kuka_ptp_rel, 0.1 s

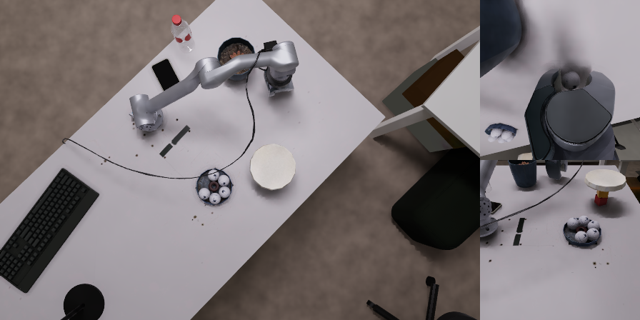R joints 56 138 -120 71 -1 0, 275 411 31, 0 0 -100, 55 83 0, 60. Camera 424 42 1324, -5 5 -100, 74 68 0

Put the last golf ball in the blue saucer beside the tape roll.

PTP_REL {A1 0.00, A2 -0.01, A3 0.14, A4 -0.21, A5 0.01, A6 -0.10}
GRIP(20.5)
